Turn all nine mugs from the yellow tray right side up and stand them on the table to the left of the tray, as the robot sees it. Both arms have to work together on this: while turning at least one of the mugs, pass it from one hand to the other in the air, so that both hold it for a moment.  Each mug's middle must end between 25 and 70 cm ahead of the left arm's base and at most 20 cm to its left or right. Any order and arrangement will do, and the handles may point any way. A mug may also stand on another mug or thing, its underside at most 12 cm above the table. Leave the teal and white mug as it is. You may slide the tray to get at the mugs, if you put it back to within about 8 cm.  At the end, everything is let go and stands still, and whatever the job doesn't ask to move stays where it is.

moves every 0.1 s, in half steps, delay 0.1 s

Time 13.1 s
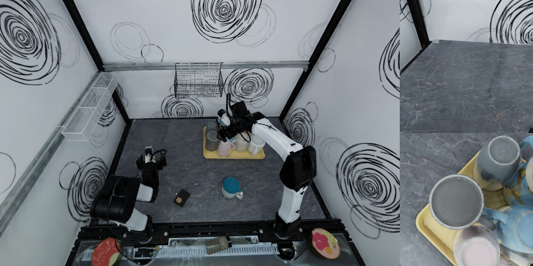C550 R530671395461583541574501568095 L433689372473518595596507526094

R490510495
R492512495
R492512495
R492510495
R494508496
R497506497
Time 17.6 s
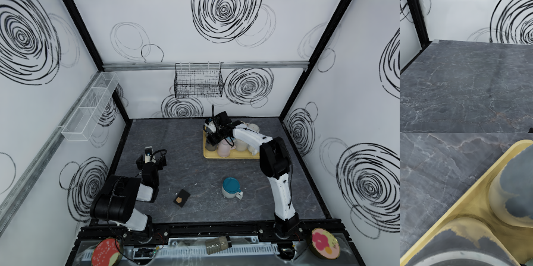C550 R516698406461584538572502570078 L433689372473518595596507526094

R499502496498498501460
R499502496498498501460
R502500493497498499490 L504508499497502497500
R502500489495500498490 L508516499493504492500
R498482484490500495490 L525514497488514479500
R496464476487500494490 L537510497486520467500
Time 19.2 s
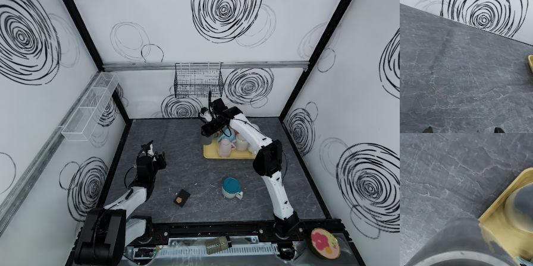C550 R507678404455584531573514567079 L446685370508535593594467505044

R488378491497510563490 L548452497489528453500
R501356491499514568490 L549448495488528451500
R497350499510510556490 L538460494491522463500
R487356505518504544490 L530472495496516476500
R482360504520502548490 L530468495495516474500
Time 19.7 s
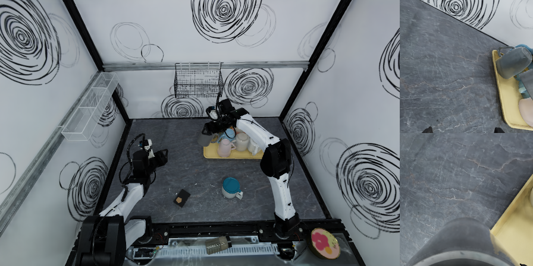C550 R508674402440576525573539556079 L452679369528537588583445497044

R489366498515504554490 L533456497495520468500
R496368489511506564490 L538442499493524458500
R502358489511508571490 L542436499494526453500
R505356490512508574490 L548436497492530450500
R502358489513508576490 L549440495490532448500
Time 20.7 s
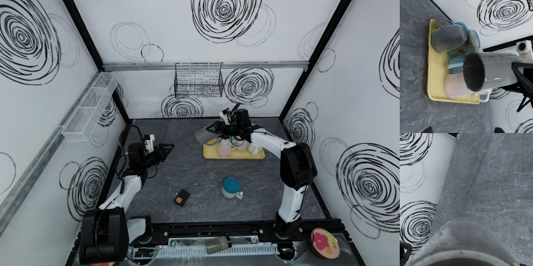C550 R512668396413539530548583529079 L465667368565524572542410492044

R509364478522502556490 L532420499508526465500
R513376472521504556490 L533414497510528462500
R522396462512506557490 L537414495508530459500
R524406461506508557490 L540416492508530457500
R524410466505510556490 L540428492504530458500
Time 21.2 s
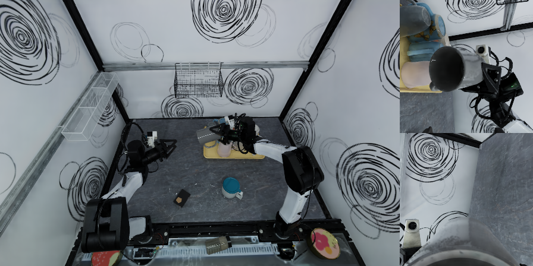C550 R515668391408519535525596512079 L471657369579506562515402491044

R522408466507510555490 L542442491498528458500
R518402474513510548490 L544464497493522469500
R515400484521510539490 L543478501492516477500
R514400491524508532490 L539488507495512485500
R512408491526508525490 L528490511496506489500
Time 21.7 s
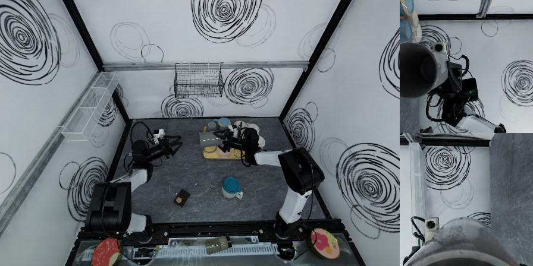C550 R517670387408508538508600498079 L478654369585495552496400497044

R511416494527506520490 L522486513500502494500
R511420494528506518490 L518476515505500496500
R509420495529506515490 L518474515508500499500
R509424495528504513490 L517476517508500499500
R509426495528504513490 L517480517508500499500
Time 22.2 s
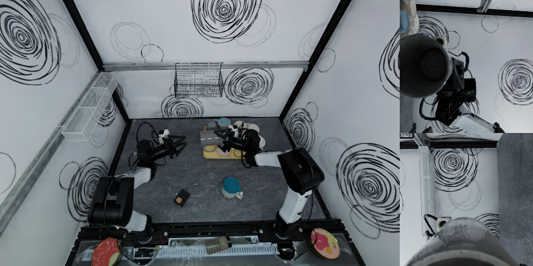C550 R518668387408504539504600497079 L483655370587494549492400501044

R509426495530504512490 L517482517506498500500
R509428495528504511490 L512482515508498499500
R507434495525504510490 L509480512508498499500
R505448496520502508490 L504482511508498499500
R504470499515502505490 L503480509508498499500
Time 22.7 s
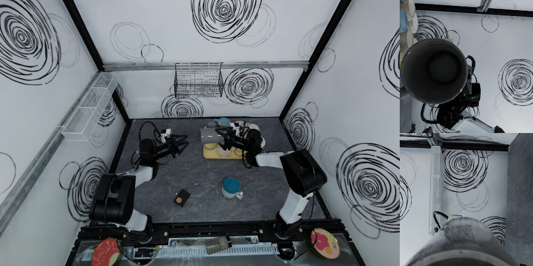C550 R518660386409496540499600507079 L485655371587494549492400502044

R501492502 L503478509508498499500
R501504502 L503478509508500499500
R499510503 L503482508508500499500
R499510504 L501490504
R499510503
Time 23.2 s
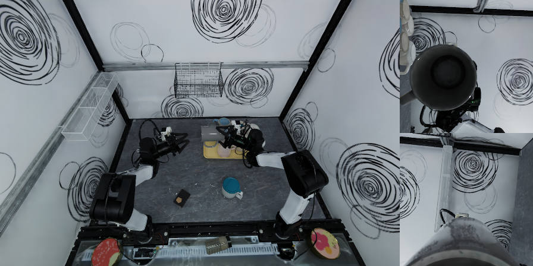C550 R519658386409493540498599511079 L485653372587492549492400498044

R499510504
R499510503
R499510503
R499510503
R499508503
R499508503
R499508503
R501508502
R501506502
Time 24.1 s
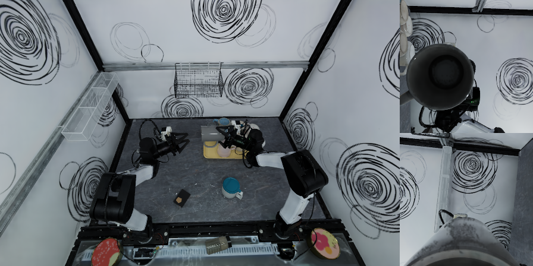C550 R519658386409494541498599511079 L485652372587492549492400498044

hold
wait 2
L509502512498498501500
L519502523496494501500
L542500538494496500500
L558504547492496501500
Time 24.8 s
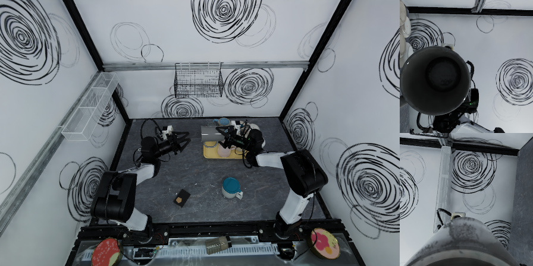C550 R519659386409494541498599511079 L488651374587491549491400497044

L551508545492496503500
L554510544492496503500
L556508543495496504500
L547508534497496503500
L544508528
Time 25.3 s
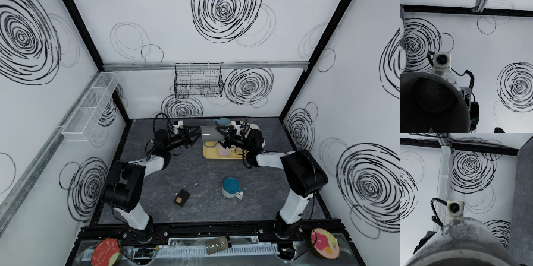C550 R519659386409494541498599510079 L501650382587491548491400499044

L542506527497496503500
L539504524497500503500
L530504519
L512508510
L508508504
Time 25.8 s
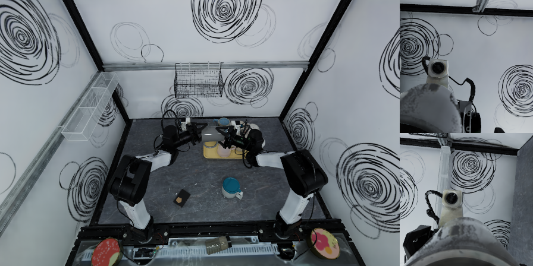C550 R519659386409494541498599510079 L509649386587492548491400499044

L504510501499500503460
L504510499499502503460
L505506496501504502478
L502496495503502501488
L502496495503502501489
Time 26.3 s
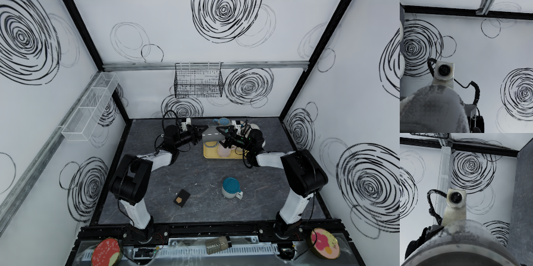C550 R519659386409494541499599512078 L509651387587493549492400501012

L502496495503502501489
L501496496
L501496496
R497500499496500499518 L501496496
R497500499496500501518 L501496497
R497500499496500501516 L501496497
L499488498
L497484499505498496490
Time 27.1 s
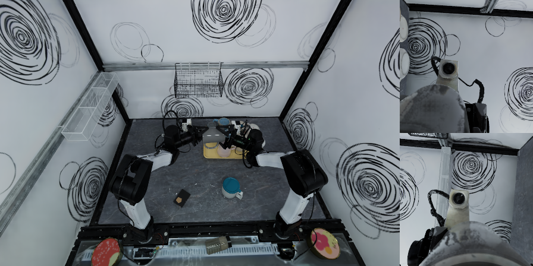C550 R519659386409494541498600509094 L510653387588496548494400502012

L497484499
R503500497501498497500 L496484499
R505498492504496499500 L495484498505500496490
R528500479504494499500 L483486495
R551500464504492499500 L474486493505504496490
R572516457501496491500 L460500489504506505490
R584528461499502485500 L446516488501508515490
R561530469497502486500 L453516487501506515490
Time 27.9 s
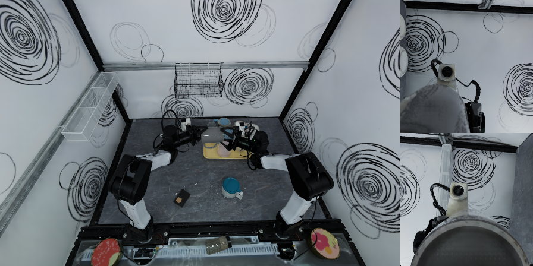C550 R526658382409494540498599510094 L507652386589495546494400500012

R543542482495508474500 L448528491503506525490
R530552493493514464500 L443542495502508535490
R525554497488516455500 L427552505499506545490
R520552501485520452500 L417548518498502548490
R515550505482516457500 L432532512500504540490
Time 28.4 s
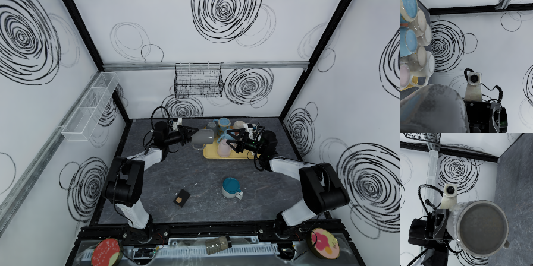C550 R534660380413509548516598510094 L493658389588511546514401497012

R510546503482516457500 L436532506495506540490
R508546499480516456500 L436538500492508541490
R509540497482514462500 L443538495490508536490
R511534496484514461500 L434548499483506536490
R513534495483514459500 L430566502478504538490
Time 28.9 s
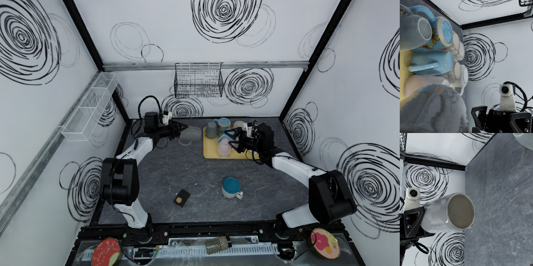C550 R533663382421529554535594501094 L481658394583527549535407492012

R512530493484512463500 L437568502474504535490
R512526491486512461500 L430572500473502536490
R516528490485514459500 L427570497471502536490
R514524491486512462500 L436562494473504531490
R516526492486512461500 L430560494474502533490
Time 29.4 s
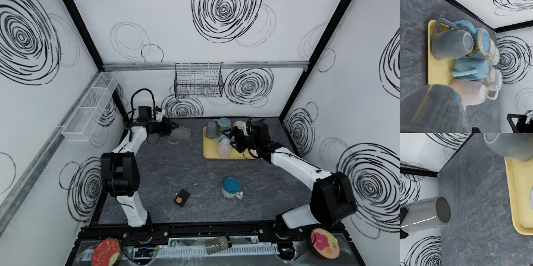C550 R532664382434548558554584492094 L466665401571550550558419498012

R518530491483514459500 L426564491470502534490
R516532492483512459500 L430560489471502532490
R514540493480514458500 L424562490470502534490
R516550492478514453500 L421564486468502535490
R518550491479514454500 L429560486469502533490
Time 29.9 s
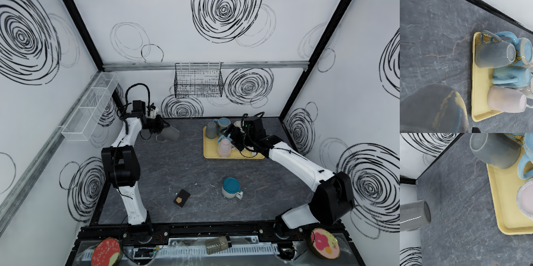C550 R532662382449562560568571484094 L452670407556567548576435503012

R520546491479514454500 L426562484469502533490
R522544490478516453500 L423562481468502535490
R522542490480514456500 L429558479469502531490
R521542488479516454500 L422560479467502533490
R525544487478518453500 L419562476466500536490
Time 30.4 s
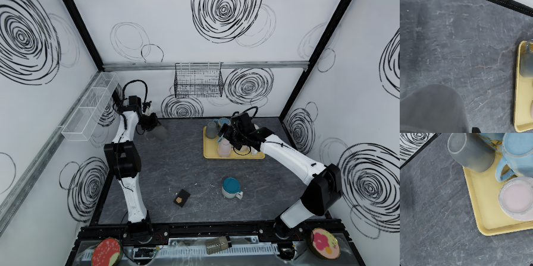C550 R530663382468574559580554476094 L437676413538580546588454506012

R525540487480516456500 L427560476469500531490
R526542484478518453500 L426564478469500533490
R530542483477520449500 L425564481469500533490
R529538485479518454500 L436558481472500527490
R527540481476518453500 L437566485474498529490
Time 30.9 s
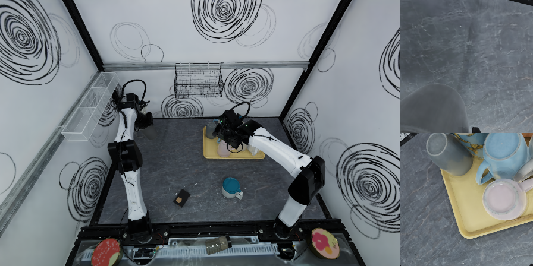C550 R528664382486581557587537468094 L425680419521587545596473509012

R528540479475518449500 L439574486477498530490
R527536481478516457500 L454566485479498523490
R525544480477514455500 L468574476478500516490
R529546481476512453500 L477574472478500510490
R525538487480510458500 L485566469479500506490
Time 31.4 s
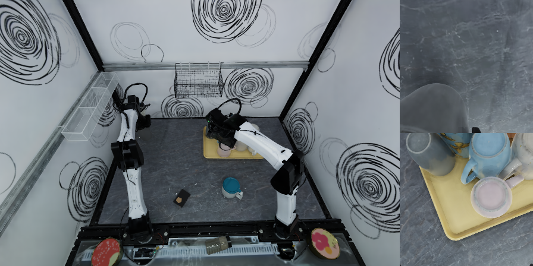C550 R525665383506586551590518460094 L417691422507591541599488511012

R529548487481508464500 L490548466480500503490
R538552488483508470500 L491538469484500502490
R538552494486506473500 L493540464482502502490
R534548500487506477500 L494536462481502501490
R532546499488506479500 L494526462483500500490
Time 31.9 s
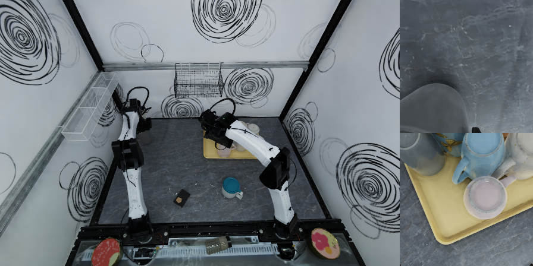C550 R524669384514586548591509458094 L416696421506592539599489511012

R532548499489504481500 L496518465485500501490
R533544498489504483500 L495516463483500500490
R535546498489504483500 L495510463483500500490
R538546499489504481500 L495508463485500501490
R537540497489504483500 L496506465485500501490
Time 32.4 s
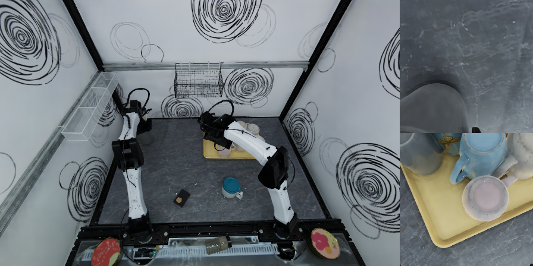C550 R524673384515587547590507458094 L416697421506592538599490511012

R535534496489504483500 L496506465485500499490
R536534493489502481500 L497506467487500498490
R535532491489502483500 L498506471489498498490
R535534491489502483500 L500506477490498497490
R535532491487502481500 L503504484493498498490
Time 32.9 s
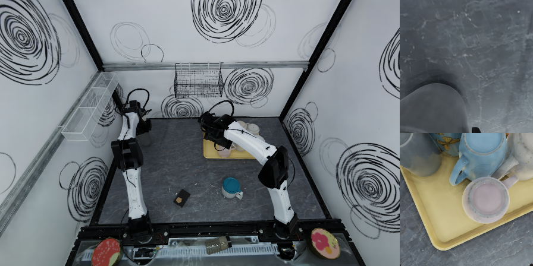C550 R525675385516587547590506457094 L415697418505594534599490511012

R530524493490502484500 L505504492
R521516494491502488500 L506504498
R511510494495500491500 L506504500
R504506494 L504504501
L504504501
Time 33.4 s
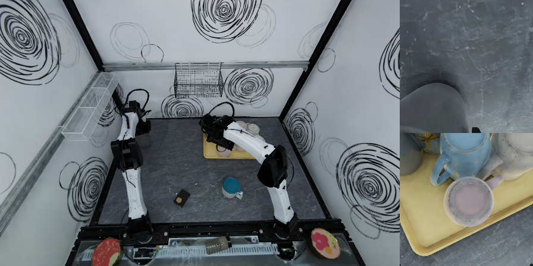C550 R529677384523587543590498456094 L415697417505594533599491511012

L504504501
R496498501 L504504499
R496498501 L502504499
R496498501
R496498501
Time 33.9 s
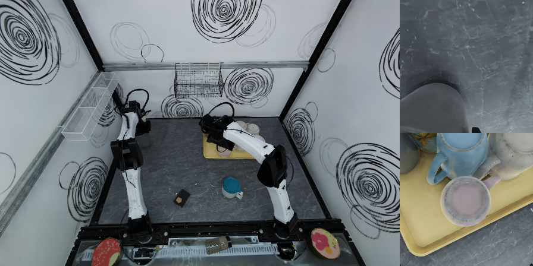C550 R529678384524587542590497456094 L415697417505594533599490512012

R496498501
hold
hold
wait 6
R495508517504500505500 L498502501500500500529
R490518531510498509500 L497502499500500500529
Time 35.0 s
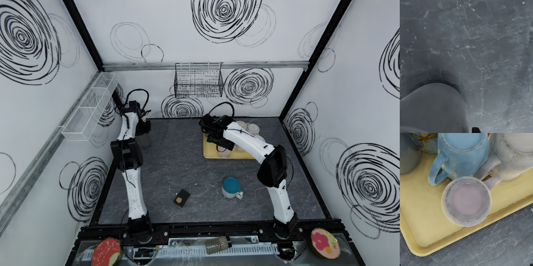C550 R529677384523587543590498456094 L415697417505594533599490512015

R499544543510498509500 L497502499500500500522
R513568546507498506500 L499500498
R515558541507498506500
R516554539505498507500 L502488499503500501500
R515558535502498506500 L503474501505500502500
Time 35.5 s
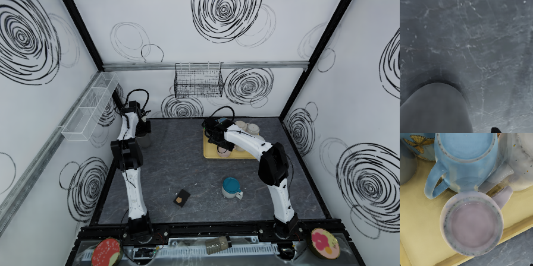C550 R532688391522586546590500456094 L415698416505594532599491512040

R511552526 L501470502507500502500
R512552521 L499446503511500502500
R505550515497498503500 L499434504514502503500
R504546511 L501430504516502503500
R502542510494498502500 L501434504513502502500
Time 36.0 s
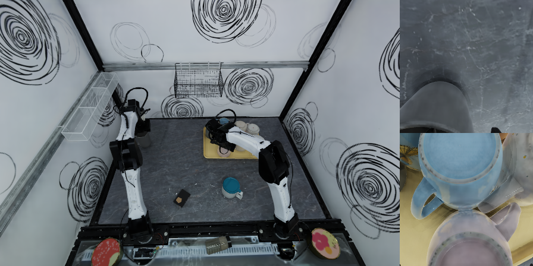C550 R535695396523586547589501455094 L415693417504593535599491513040

R503534503494496502500 L501448504511502502500
R503532503494496502500 L502456506511502500500
R503528501495498504500 L502458506511502500500
R503528501495498504500 L502454506511502502500
R504532499494498502500 L502452506511502502500
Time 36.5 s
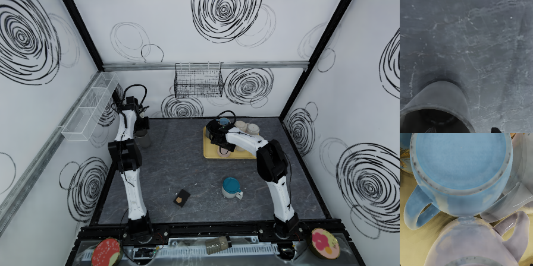C550 R536699398523585547589501455094 L415687417503592539599492512040

R503532497492498503500 L502452506511502502500
R503532497492498503500 L500452506511502502500
R503528497494498502500 L500456506511502500500
R502524495495498504500 L500460506511502500500
R500520494495498504500 L500464506509502501500
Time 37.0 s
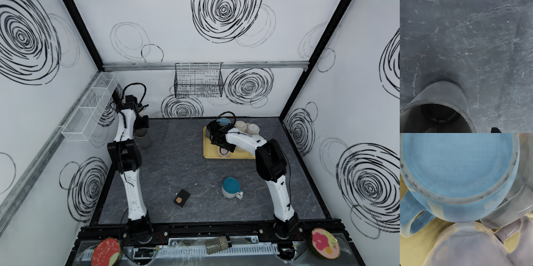C550 R537702399523586546589500455094 L415685417503591540599492512040

R500518494495498504500 L503466508509502501500
R500514494495498504500 L503468508509502501500
R500516494494498502500 L503472508509502501500
R500512494494498502500 L502476506507502502500
R501508496 L502478506506502500500
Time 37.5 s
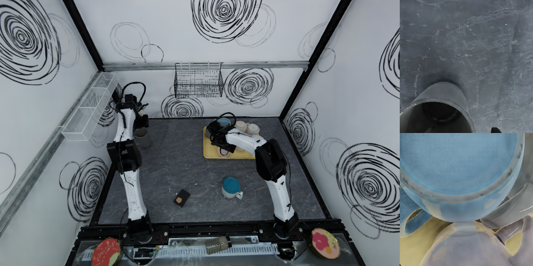C550 R537704399522586545589500455094 L415682417502591542599492512040

R501506496 L500486506
R501504497 L501496502
L502504499
L504506499
L502506499
